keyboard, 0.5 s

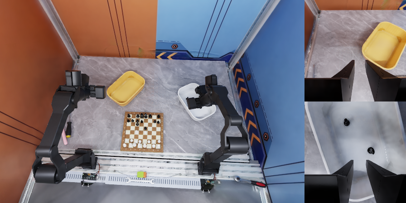R 293 846 436, -5 97 25, 98 0 19, 21. L -303 705 447, 3 75 67, 100 0 -5, 17. Camera 940, 1 88 47, 100 -1 0

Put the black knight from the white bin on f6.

R> d25 f33 w14 k1 q8 j1
